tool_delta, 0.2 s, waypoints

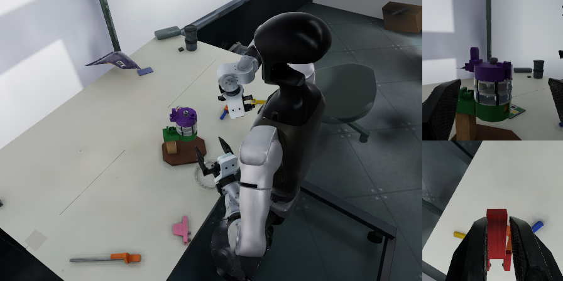R 98 677 692, 27 96 11, -96 27 -4, 14. L -3 632 510, -43 -30 85, 89 1 46, 69. Camera 825, 0 77 64, 100 0 0

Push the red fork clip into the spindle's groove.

R520518471501499500486 L500500500500500500501
